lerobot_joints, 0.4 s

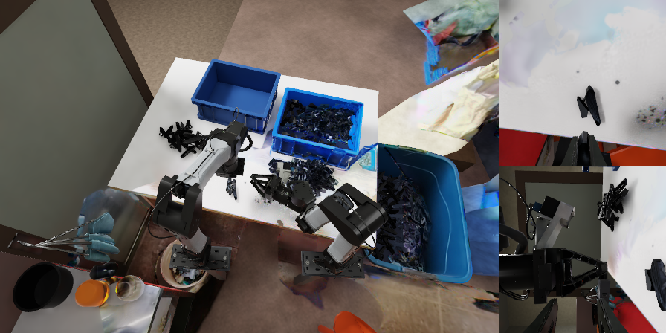R joints 39 97 14 82 -22 90, 247 54 136, 47 88 -2, -1 -1 -100, 38. L joints -19 93 71 -67 -3 -17, 276 143 102, 5 4 -100, -3 -100 -4, 11. Camera -133 43 959, 46 3 -89, 5 -100 -1
{"right_j1.pos": 38.9, "right_j2.pos": 96.8, "right_j3.pos": 13.9, "right_j4.pos": 81.8, "right_j5.pos": -22.4, "right_j6.pos": 89.7, "right_grip.pos": 41, "left_j1.pos": -19.2, "left_j2.pos": 92.5, "left_j3.pos": 70.9, "left_j4.pos": -66.6, "left_j5.pos": -2.9, "left_j6.pos": -17.2, "left_grip.pos": 12}

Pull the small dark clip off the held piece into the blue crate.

{"right_j1.pos": 43.0, "right_j2.pos": 102.7, "right_j3.pos": 20.5, "right_j4.pos": 80.8, "right_j5.pos": -21.6, "right_j6.pos": 90.1, "right_grip.pos": 42, "left_j1.pos": -14.0, "left_j2.pos": 91.8, "left_j3.pos": 77.4, "left_j4.pos": -68.8, "left_j5.pos": -2.6, "left_j6.pos": -18.5, "left_grip.pos": 7}
